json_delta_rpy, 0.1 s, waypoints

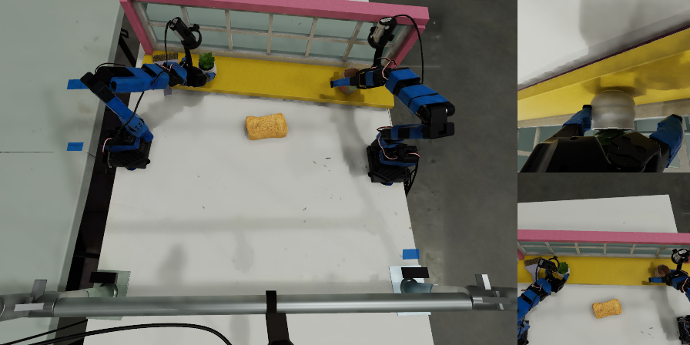R 218 -254 72, 56 16 -81, 26 -97 -1, 86. L 224 161 60, 61 -47 -64, 61 79 -1, 75. Camera -279 -3 668, 33 0 -94, 6 -100 2

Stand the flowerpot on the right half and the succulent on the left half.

{"right": {"position": {"x": -26.3, "y": -9.4, "z": 45.7}, "rotation": {"roll": 0.0, "pitch": 0.2, "yaw": 0.9}, "grip": 0.78}, "left": {"position": {"x": -31.9, "y": 20.4, "z": 38.1}, "rotation": {"roll": 0.3, "pitch": 0.7, "yaw": -0.1}, "grip": 0.67}}
